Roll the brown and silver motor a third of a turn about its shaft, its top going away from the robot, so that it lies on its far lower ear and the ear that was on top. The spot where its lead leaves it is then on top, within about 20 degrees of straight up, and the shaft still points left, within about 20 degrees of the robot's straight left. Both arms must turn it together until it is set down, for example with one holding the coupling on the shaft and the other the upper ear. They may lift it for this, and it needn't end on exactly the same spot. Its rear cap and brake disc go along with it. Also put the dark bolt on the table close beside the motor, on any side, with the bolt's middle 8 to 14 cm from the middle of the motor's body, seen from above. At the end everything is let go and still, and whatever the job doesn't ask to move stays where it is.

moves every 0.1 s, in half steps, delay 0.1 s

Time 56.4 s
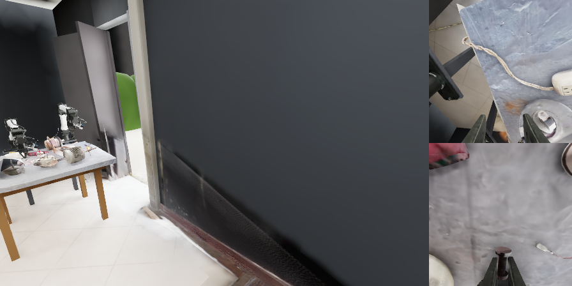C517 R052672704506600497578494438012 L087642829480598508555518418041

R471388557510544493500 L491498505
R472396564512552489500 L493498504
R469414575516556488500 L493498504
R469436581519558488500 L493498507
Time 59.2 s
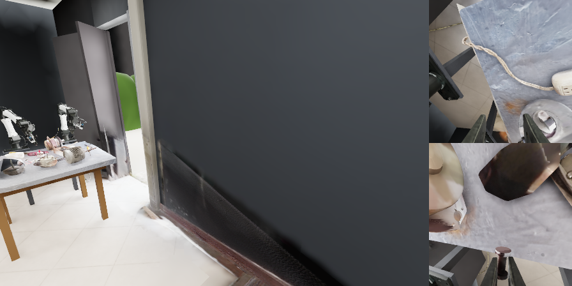C517 R025662775529595514430531436012 L087642829480598508555518418041

R535500503499514484500 L493498507
R533500500498510486500 L493498507
R528502498496508487500 L493498504
R524502497496508487500 L491498505
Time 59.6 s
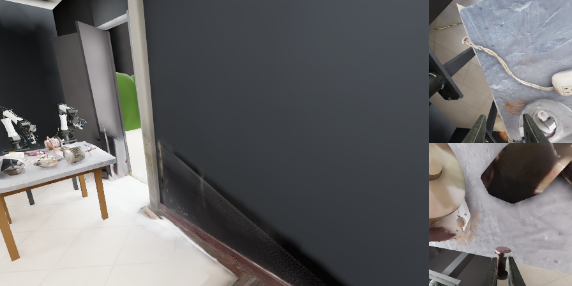C517 R027665777533594513426534442012 L087642829480598508555518418041

R523500495496506490500 L491498505
R526500495496506490500 L493498507
R526500495496506490500 L494498505
R521496496496506490500 L493498504
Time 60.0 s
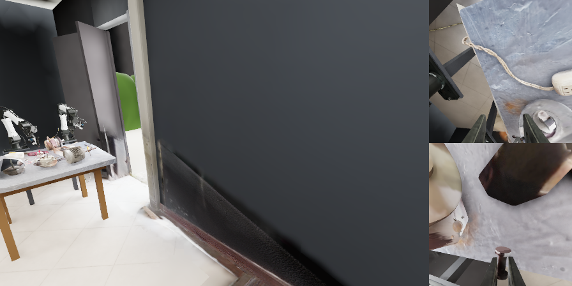C517 R028667777533593513426534442012 L087642829480598508555518418041

R519490494496506490500 L493498504
R517486492496504490500 L493498504
R516486491496504490500 L493498507
R516486491496504490500 L493498507
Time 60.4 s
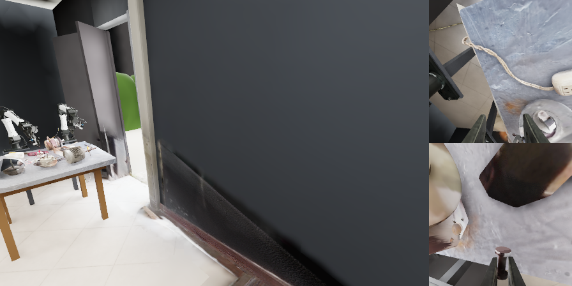C517 R029668778534593513426535443012 L087642829480598508555518418041

R514486492497504491500 L493498504
R513486493497504491500 L493498504
R510488493499504493500 L491498505
R507488496497502494500 L493498507
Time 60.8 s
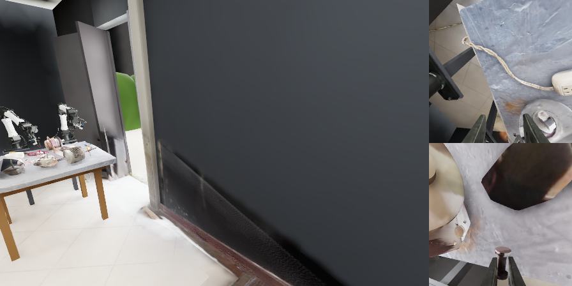C517 R030668777535593512426535443012 L087642829480598508555518418041

R504490496 L493498507
R503490497 L491498505
R501494499 L491498505
L493498504
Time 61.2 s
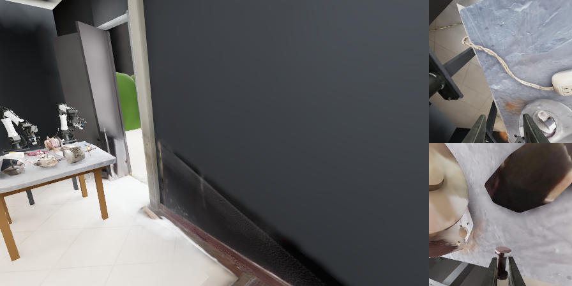C517 R031667777537592510426536443012 L087642829480598508555518418041

L493498507
L493498507
R510522502 L491498505
R520544506 L491498505
R522558506 L491498505
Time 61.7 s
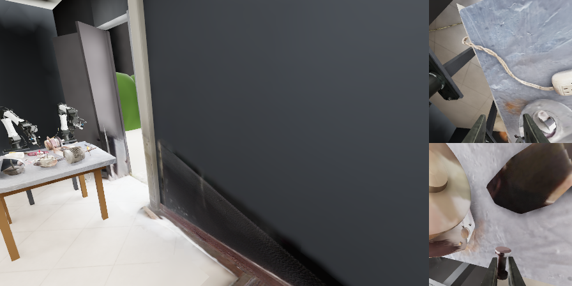C517 R032667777539592510426537443012 L087642829480598508555518418041

R520566509 L494498505
R514544506501500501514 L491498505
R513524505501500499514 L491498505
R507514504500500500510 L493498504
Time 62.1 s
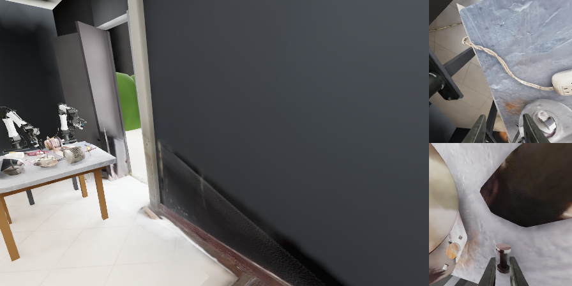C517 R034674777538592510426537444020 L087642829480598508555518418041

R501516504 L494498505
R494518505503500506500 L493498507
R493518504501500507500 L493498507
R475476499501498507500 L493498504
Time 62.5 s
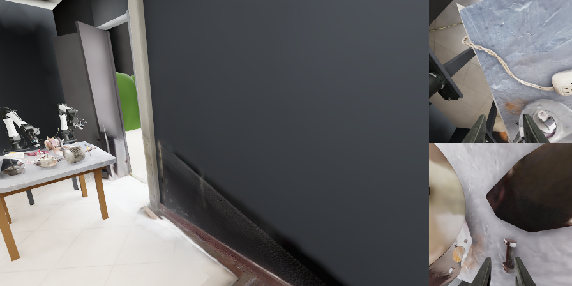C517 R036674777540591510427538444025 L087642829480598508555518418041

R456432492 L491498505
R437396474 L493498504
R429374460 L491498505
R420382449 L491498505
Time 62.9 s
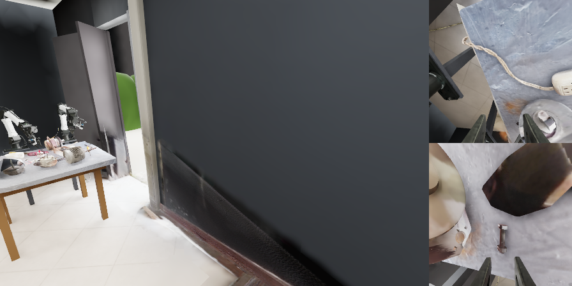C517 R031669776539592509426537444025 L087642829480598508555518418041

R402400454505492509500 L491498505
R394410460510488510500 L493498504
R394408463510484507500 L493498507
R424432489510482505500 L494498505
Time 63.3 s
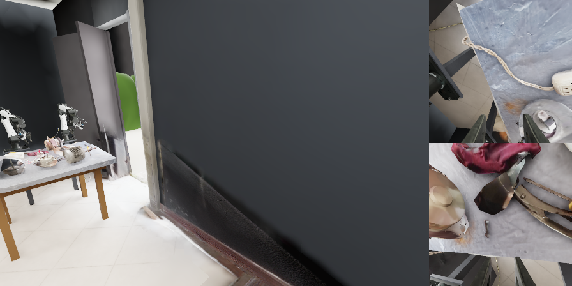C517 R019651761540592503422535448025 L087642829480598508555518418041

R456456517510480502500 L493498507
R478478537511478503500 L491498505
R486480532510484499500 L493498504
R495478524507488496500 L493498504
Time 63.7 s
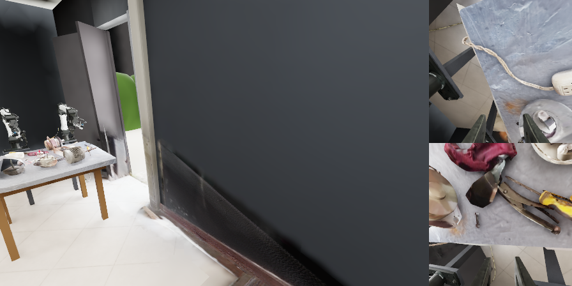C517 R012646758536593506423533446025 L087642829480598508555518418041

R498476521506492495500 L493498507
R501478516506494495500 L493498507
R500484511504496496500 L493498504
R500492506 L493498504
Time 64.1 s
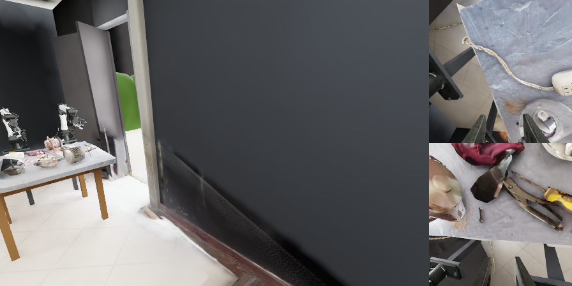C517 R012644760538592509426536444025 L087642829480598508555518418041

L491498505
L493498507
L493498507
L493498504
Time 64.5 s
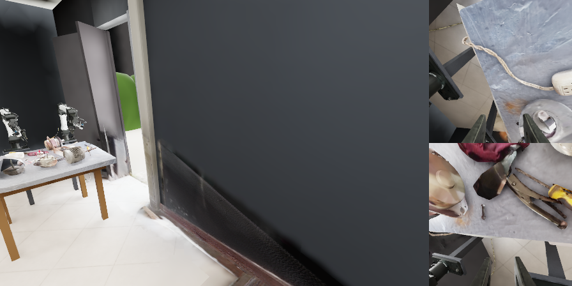C517 R012643761538592511426537443025 L087642829480598508555518418041

L491498505
L491498505
L494498505
L493498504
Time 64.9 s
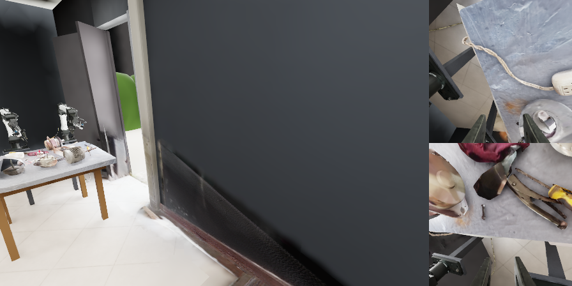C517 R012643761538592511427537443025 L087642829480598508555518418041

L491498505
L493498504
L493498507
L493498507
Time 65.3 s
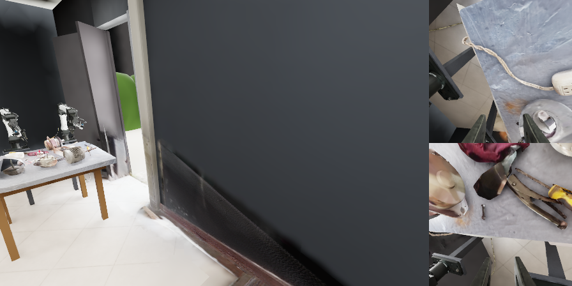C517 R012643761538592511427537443025 L087642829480598508555518418041

L494498505
L493498504
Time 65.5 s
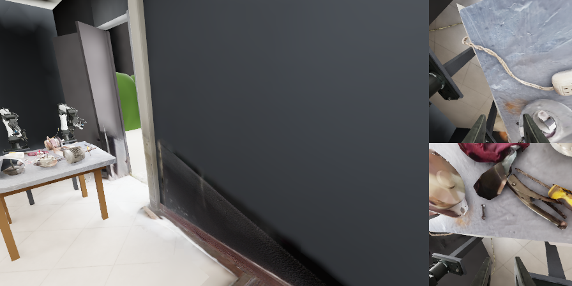C517 R012643761538592511427537443025 L087642829480598508555518418041

done
